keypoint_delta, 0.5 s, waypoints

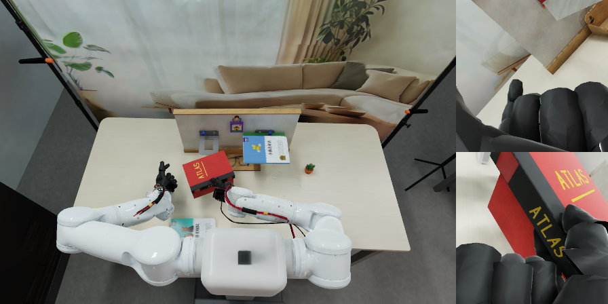R -87 1089 515, -63 4 77, -3 -100 3, 26, tips -7 -134 192, -4 -167 189, -20 -127 109, -5 -129 101, 11 -124 92. L -289 1093 604, 8 -33 94, 7 94 32, 62, tips -43 97 193, -39 169 192, -34 122 110, -15 126 104, -3 128 97. Camera 1277, -2 85 52, 100 2 0

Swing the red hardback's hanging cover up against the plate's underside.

R496506516501481503502511501t500500500i500500500 L500500500500504501500496499t500500500i500500500l500500500
